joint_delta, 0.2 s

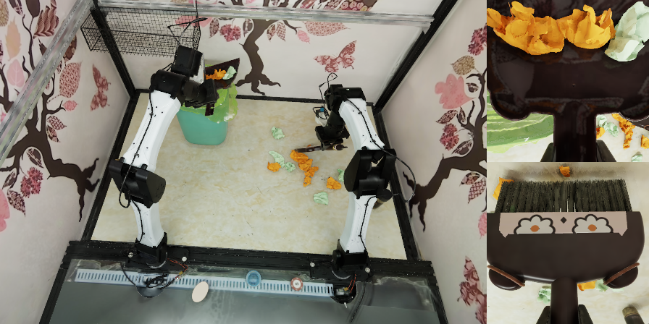R joints 6 124 120 -90 1 -9, 399 -264 143, -7 -1 -100, 26 -96 0, 21. L joints -15 108 126 -67 10 -26, 449 149 318, 57 -32 -76, -1 -92 38, 29. Camera -177 28 983, 51 1 -86, 5 -100 2

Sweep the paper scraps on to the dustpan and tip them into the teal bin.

R497486509495487489479 L520549567515565306471
